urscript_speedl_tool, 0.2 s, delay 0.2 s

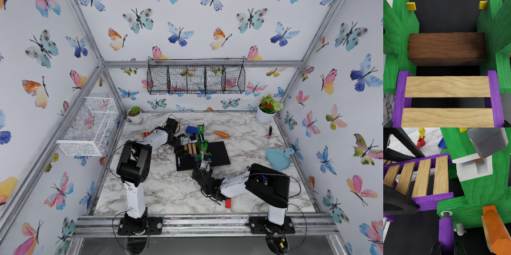R 34 821 407, -26 39 88, 93 34 13, 12. L -22 814 496, 61 79 8, 14 0 -99, 83. Camera 881, 0 78 63, 100 0 0

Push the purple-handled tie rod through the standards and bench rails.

speedl(in_tool([0.004, 0.000, 0.008, 0.00, 0.00, 0.00]), a=5) # right
rq_move(255) # right
speedl(in_tool([0.000, 0.000, 0.000, 0.00, 0.00, 0.00]), a=5) # left
rq_move(142) # left
